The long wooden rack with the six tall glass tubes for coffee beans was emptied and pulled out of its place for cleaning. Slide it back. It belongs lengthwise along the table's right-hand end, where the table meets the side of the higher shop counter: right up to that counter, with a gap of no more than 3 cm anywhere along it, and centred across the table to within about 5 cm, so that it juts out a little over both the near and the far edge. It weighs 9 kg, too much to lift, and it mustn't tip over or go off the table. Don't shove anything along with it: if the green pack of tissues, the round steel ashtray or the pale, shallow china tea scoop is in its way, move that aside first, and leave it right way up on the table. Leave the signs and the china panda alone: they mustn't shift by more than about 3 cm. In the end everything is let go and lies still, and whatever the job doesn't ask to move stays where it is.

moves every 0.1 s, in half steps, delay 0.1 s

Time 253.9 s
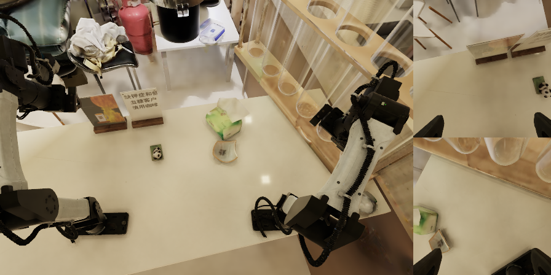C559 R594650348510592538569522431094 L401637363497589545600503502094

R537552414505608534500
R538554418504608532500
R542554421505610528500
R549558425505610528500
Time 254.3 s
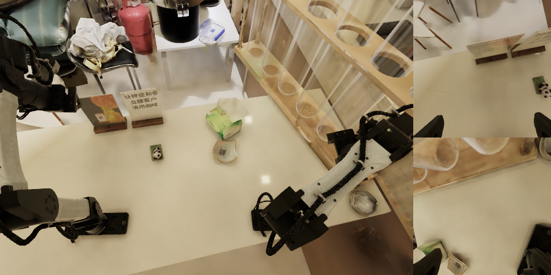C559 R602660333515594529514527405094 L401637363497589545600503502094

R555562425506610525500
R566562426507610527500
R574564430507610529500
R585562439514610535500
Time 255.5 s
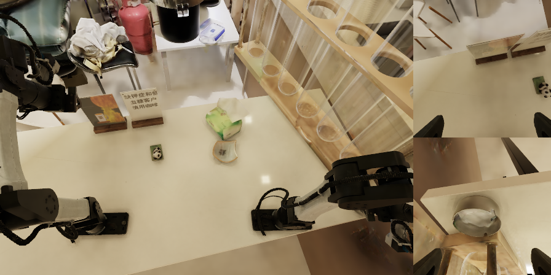C559 R646692309499595531400500497094 L401637363497589545600503502094

R515508514509514508500
R506494513506508504500
R501492510506504504500
R499494509504502505500
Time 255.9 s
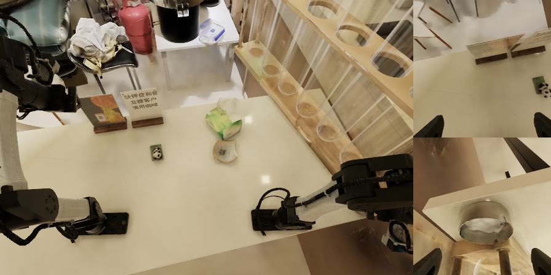C559 R649695310499594534400497505094 L401637363497589545600503502094

R499494509504502505500
R497494509504502505500
R494496506502500506500
R490498503502500506500
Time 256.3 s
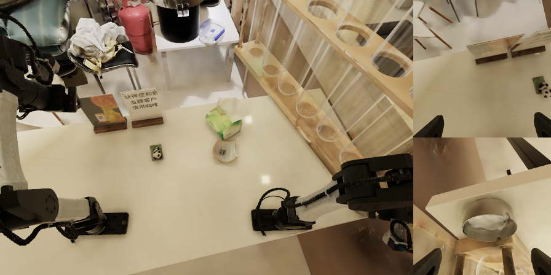C559 R650694310500594535400498506094 L401637363497589545600503502094

R490500501
R490502501
R494502500
R496502499
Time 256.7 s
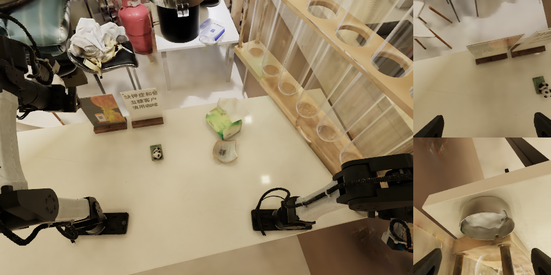C559 R649694311499593535400496506094 L401637363497589545600503502094

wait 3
R506510506499500498500
R514520512498502494500
R515536520500502494500
R514550523500502494500
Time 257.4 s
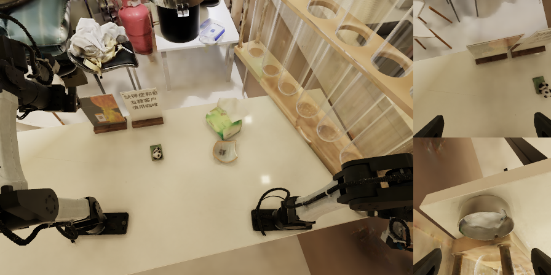C559 R649694312498593535400496506094 L401637363497589545600503502094

R509558520
R511556520
R512548517500502494500
R511542515
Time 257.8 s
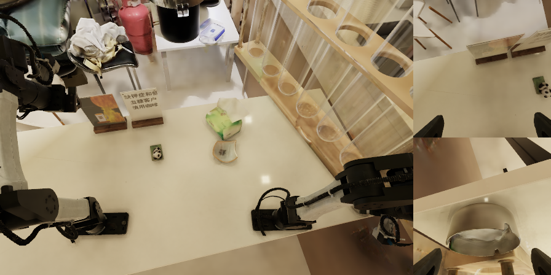C559 R648702316497593536400494506094 L401637363497589545600503502094

R508536512499500496500
R503532510
R504522505
R503516501
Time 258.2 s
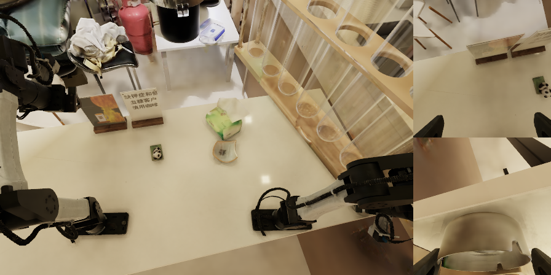C559 R648707318496593536400494506094 L401637363497589545600503502094

R504512501
R504510499
R502510499
R502508499
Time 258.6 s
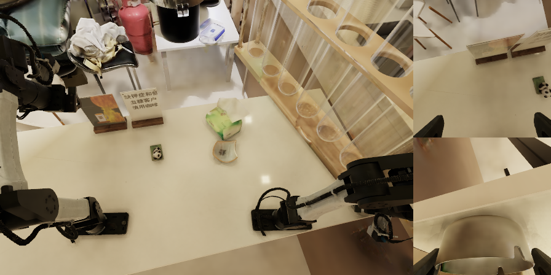C559 R648707318497593536400495506094 L401637363497589545600503502094

R502506499
hold
hold
hold
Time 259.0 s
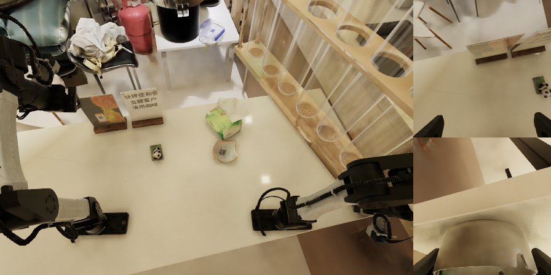C559 R649708318498593536400496506094 L401637363497589545600503502094

hold
hold
R499500498499500503495
R498500501501500502495
R500498500501500502490
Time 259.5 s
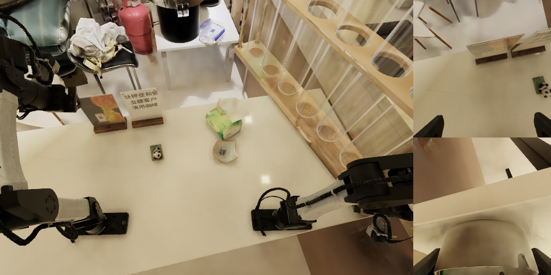C559 R649708318498593536400496506091 L401637363497589545600503502094

R500498500501500502490
R500498500501500502490
R500498500500500500490
R500498500500500500495
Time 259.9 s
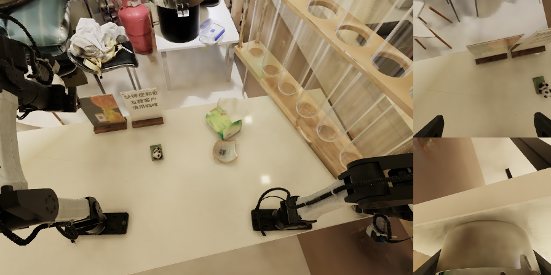C559 R649708318498593536400496506082 L401637363497589545600503502094

R500498500500500500495
R490484495500498506495
R480470492499496511505
R482448478495490504500
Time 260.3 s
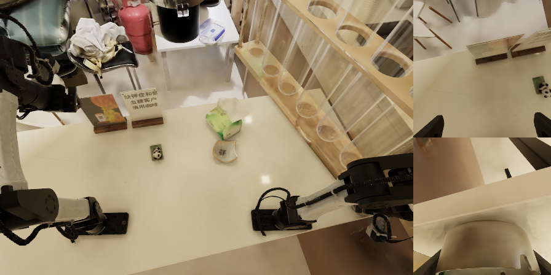C559 R648708318497593536400494506082 L401637363497589545600503502094

R491430467491482492500
R458432461485470480500
R427434457480462471500
R381448476478452471500
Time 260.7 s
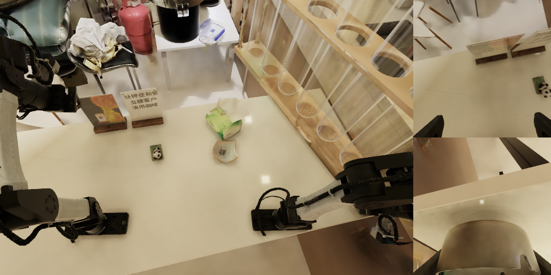C559 R645701315496595532400496498082 L401637363497589545600503502094

R348468493480446477500
R352480523486438477500
R365478550492432475500
R390480576501424479500
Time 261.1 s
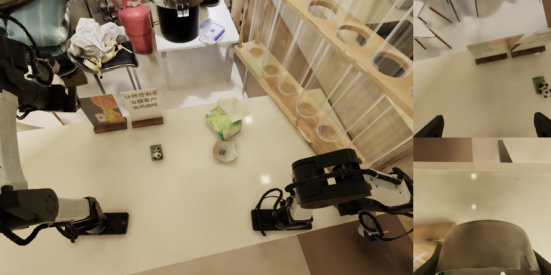C559 R622695317501597525404508473082 L401637363497589545600503502094

R403488589506420485500
R403500589504414499500
R400508587504412507500
R394510575501408515500
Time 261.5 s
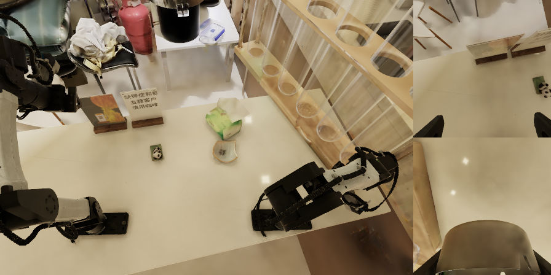C559 R605693332495597525427513433082 L401637363497589545600503502094

R391512565498408520500
R392510554494408519500
R397504551495408516500
R412510546500418513500
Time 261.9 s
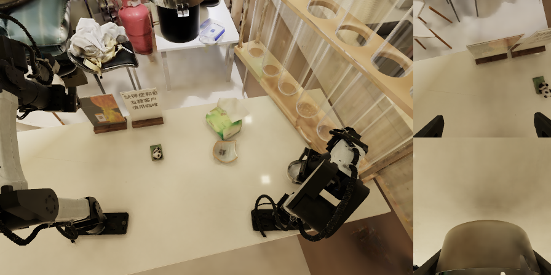C559 R585697341474596510469501405082 L401637363497589545600503502094

R421518541502428512500
R444532527503450510500
R464540524506466506500
R482538516508482504500
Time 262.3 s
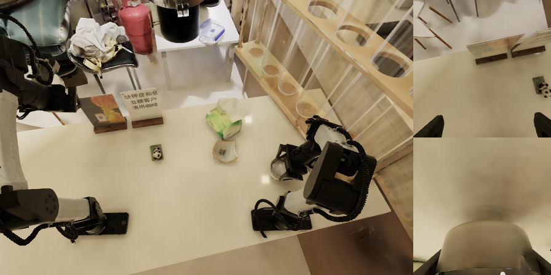C559 R572702344466594492505493400082 L401637363497589545600503502094

R486536502506490504500
R489524497506494504500
R492512501508496504500
R494504506508496504500
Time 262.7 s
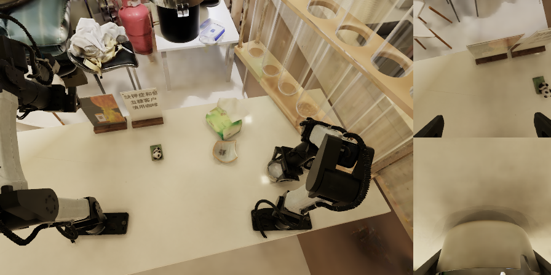C559 R570707344466593489509492401082 L401637363497589545600503502094

R493502504507496502500
R492502502506496504500
R492502502506496504500
R494500502505496503500
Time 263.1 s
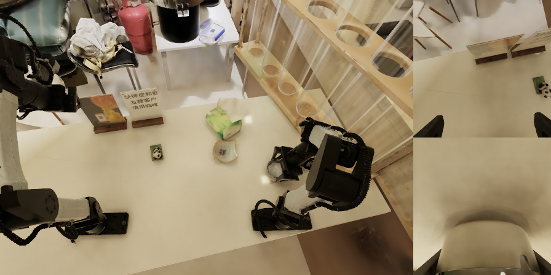C559 R570707344466593490510493401082 L401637363497589545600503502094

hold
hold
hold
hold
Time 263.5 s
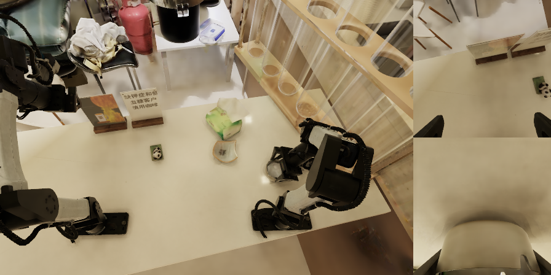C559 R569708344465593491511495401082 L401637363497589545600503502094

R503482489496498501514
R503466476490496503514
R519440481494492500509
R537416492497490497500
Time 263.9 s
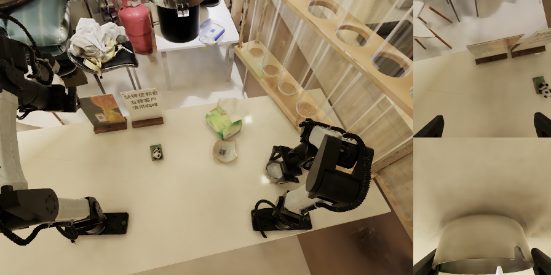C559 R569706343464593489514494401093 L401637363497589545600503502094

R590418511526484470500
R629432515548478447500
R647452492557476423500
R655464479558474407500
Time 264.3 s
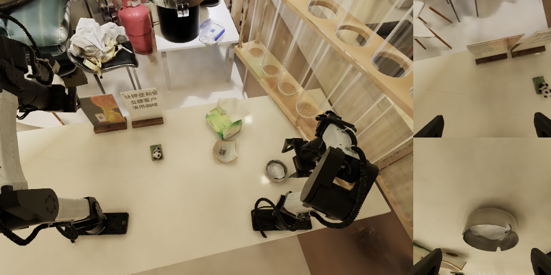C559 R581695346475597506518511402094 L401637363497589545600503502094

R652468469552478397500
R655460472548482390500
R658436480545484380500
R658416482542488372500
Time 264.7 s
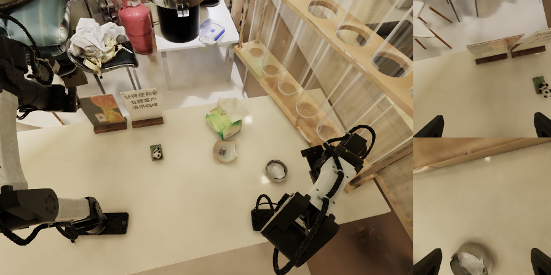C559 R599692340517592535533528410094 L401637363497589545600503502094

R649398474533494369500
R637386468526496367500
R614370463517500372500
R594356459510504377500
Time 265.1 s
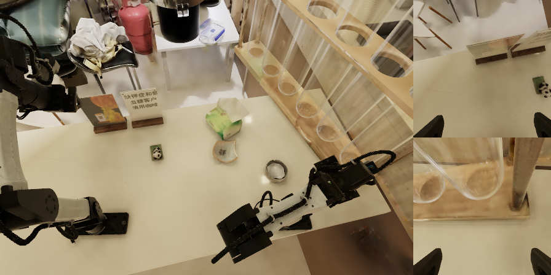C559 R619685332563562547545520413094 L401637363497589545600503502094

R573380472504504404500
R555412482502506430500
R537434492502502453500
R526442496501502464500
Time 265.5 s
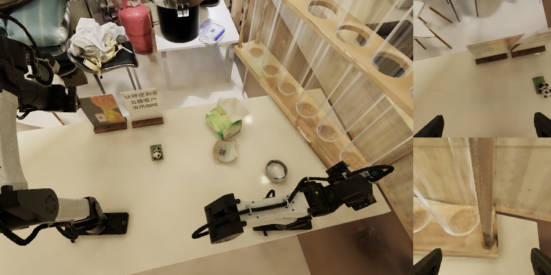C559 R629677327582534545547504412094 L401637363497589545600503502094

R520440498503502470500
R518446496504504473500
R516452497503504478500
R515454495504504480500
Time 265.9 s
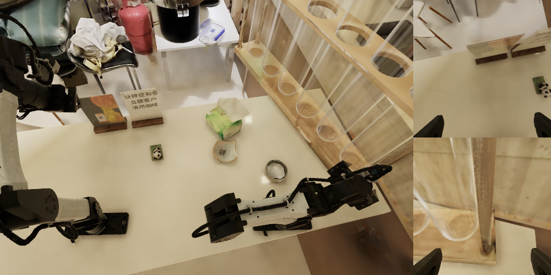C559 R630675327584530546548501412094 L401637363497589545600503502094

R513458496505504482500
R511464496503504484500
R510472497503504489500
R505482496502502493500
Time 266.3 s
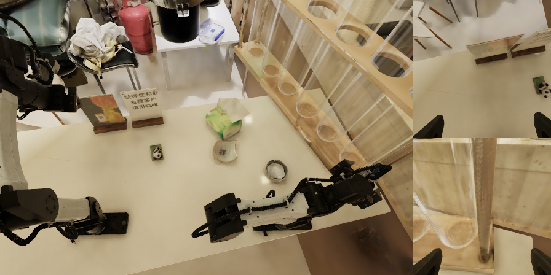C559 R631672328585524546548499412094 L401637363497589545600503502094

R503488497
R501494497
hold
hold
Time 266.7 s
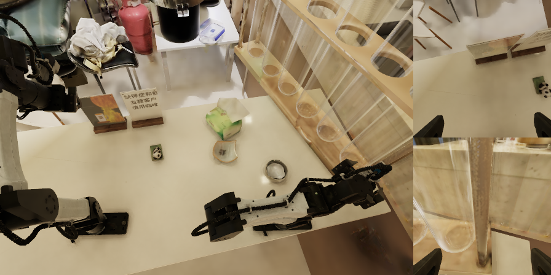C559 R632670327586522545547499412094 L401637363497589545600503502094

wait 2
R515482501502506493495
R530468503504512486495
R541472516504512486490
R546484525505510490490
R546498525504508494490
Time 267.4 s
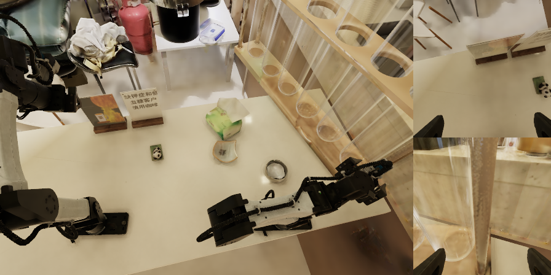C559 R635669330587519545546497411084 L401637363497589545600503502094

R544506519504510499490
R536512513503508501490
R525516513501506504490
R516506505502506499490
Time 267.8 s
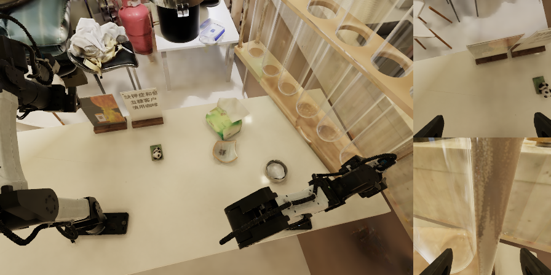C559 R641673334587523544545497411069 L401637363497589545600503502094

R509498503503504497490
R506492500503504497490
R504496499504504499490
R502502499503504501491
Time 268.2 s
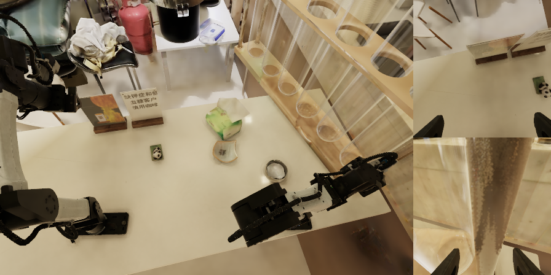C559 R642673334587523543545497411054 L401637363497589545600503502094

R502502499503504501494
hold
R502504499
R499504498
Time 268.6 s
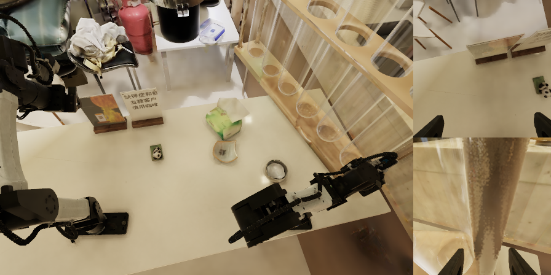C559 R642673334588522542544498410047 L401637363497589545600503502094

R500504500
hold
R498506501
hold
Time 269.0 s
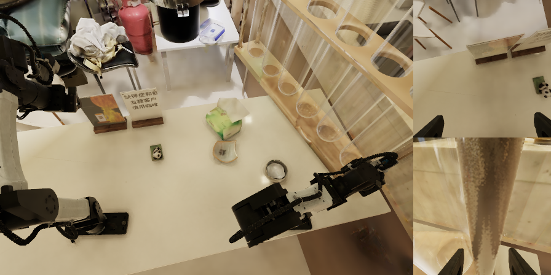C559 R643673334588522542543498410047 L401637363497589545600503502094

hold
hold
R500502500498500501460
R501504502498498501460
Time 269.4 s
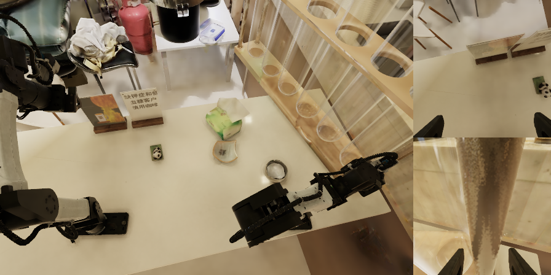C559 R643673334588522542543498410036 L401637363497589545600503502094

R512500473497516499475
R522498440495536497483
R529492415492552494482
R534486390491566490482
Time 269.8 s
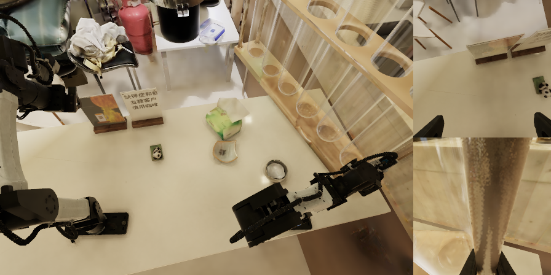C559 R642673335588522542544499410019 L401637363497589545600503502094

R534482371490576489490
R534478352489586487490
R534476346487590487490
R534476341487592487490
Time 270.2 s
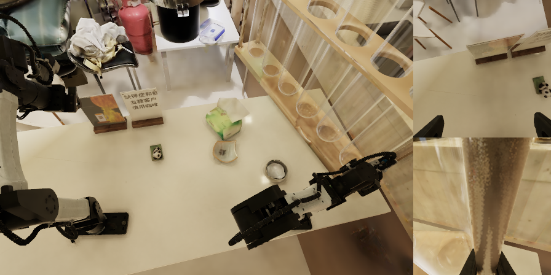C559 R642673334588522541542498409019 L401637363497589545600503502094

R534474335485590486490
R533472329485590486490
R535470322484588484490
R536466320486586483490
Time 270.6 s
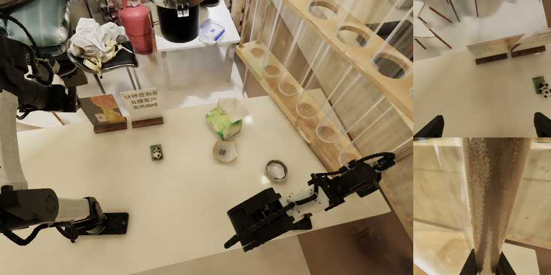C559 R641673333589523540541498409019 L401637363497589545600503502094

R538460315485584480490
R538456315484582478490
R540450314484582476490
R540444314483580474490
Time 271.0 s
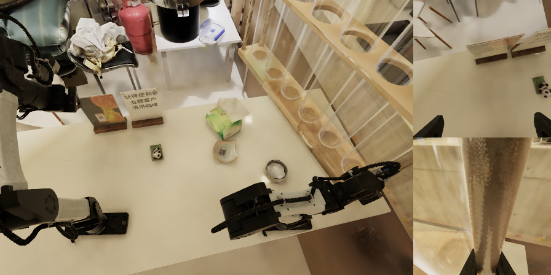C559 R642673326590523538539498408019 L401637363497589545600503502094

R538440315482580472490
R538436315481578473490
R539432317478578471490
R538428319476576470490
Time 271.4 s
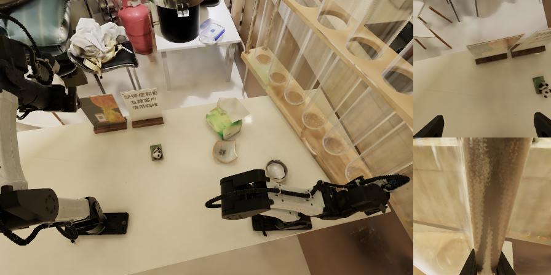C559 R643673318591522535537498407019 L401637363497589545600503502094

R540424319474574471490
R540420319470574468490
R540418319469572468490
R539418317467572469490
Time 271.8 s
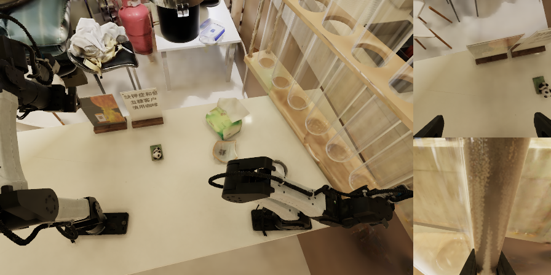C559 R644673311592521534535498406019 L401637363497589545600503502094

R540416314463572472490
R540416312462572473490
R540416312460572473490
R537416311457572472490
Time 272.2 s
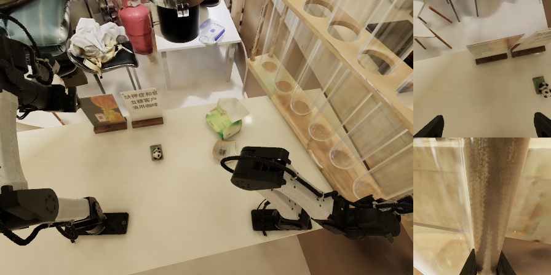C559 R645673304592521533534498406019 L401637363497589545600503502094

R537418311455570473490
R537418309454570475490
R536422307452568476490
R533424306453568478490
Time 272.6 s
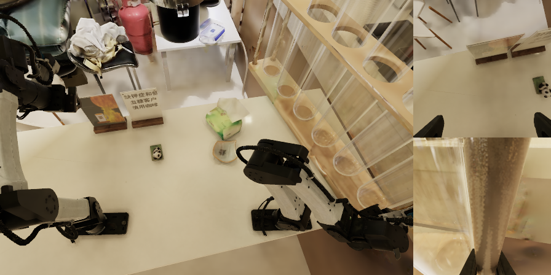C559 R647673297592522533534498406019 L401637363497589545600503502094

R531428305451568480490
R531430305450566481490
R531430305448564481490
R531432305446564484490
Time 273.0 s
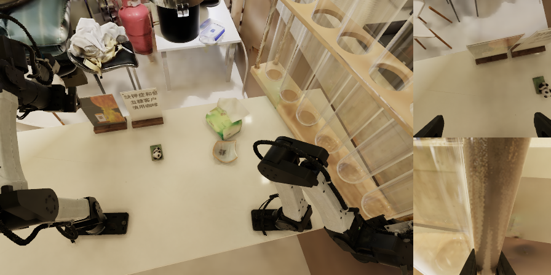C559 R648673290592522532533498406019 L401637363497589545600503502094

R528434303446562484490
R526434304444562485490
R525436305443560485490
R524438303443560487490
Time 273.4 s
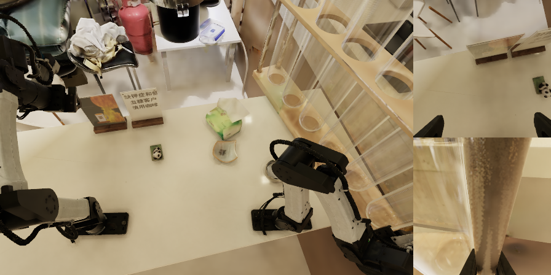C559 R650673283592522531533498405019 L401637363497589545600503502094

R523436301443562487490
R523434299443564487490
R519452357456546489490
R514470415470526493490
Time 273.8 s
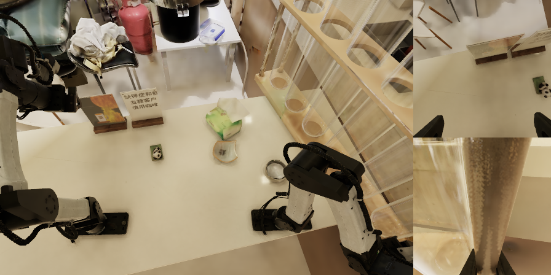C559 R651673277593522531532498405019 L401637363497589545600503502094

R503484476488504496490
R492498528506482500490
R493498523506484500490
R494498519504486501490
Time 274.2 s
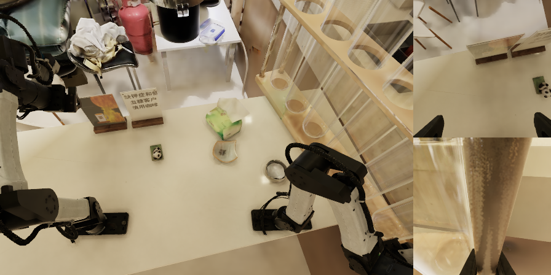C559 R651673276593522530531498405019 L401637363497589545600503502094

R492498515504488501490
R492498515504488499490
R492498515504488499490
R492498515504488499490
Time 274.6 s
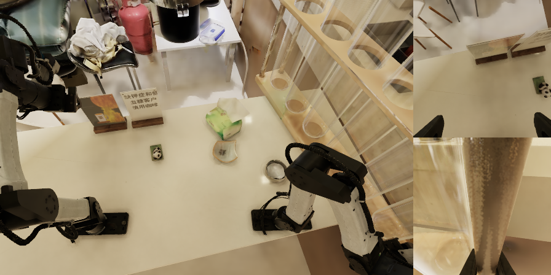C559 R651673276593523530532498405019 L401637363497589545600503502094

R492498515504488499490
R493498517506488498490
R493498517506488498490
R493498517506490498490
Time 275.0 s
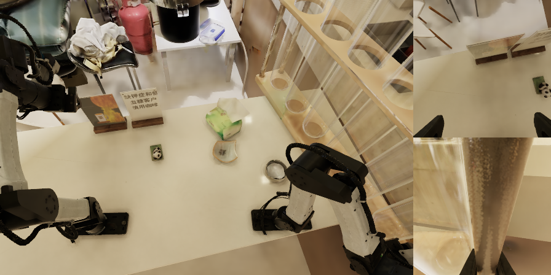C559 R651673276592523532533498406019 L401637363497589545600503502094

R495498516506490498490
R495498516506492498490
R494498515506492498490
R494498513506494498490
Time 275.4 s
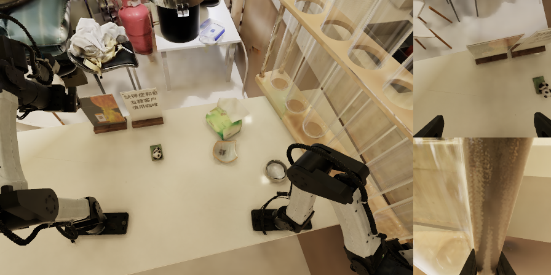C559 R651673276592523532534498406019 L401637363497589545600503502094

R494498515506494498490
R485504511503494503526
R475508506502494506526
R456520493499506515522
R448530464492526528500
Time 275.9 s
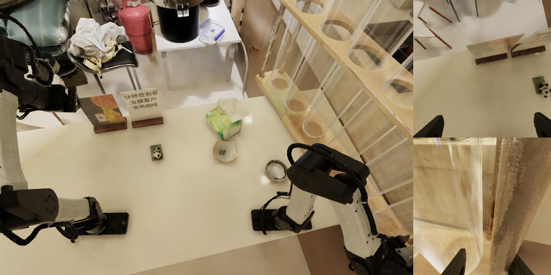C559 R649674278590522538540498408043 L401637363497589545600503502094

R428552479483538544500
R413572499472542557500
R410578546460528559500
R410588584459512560500
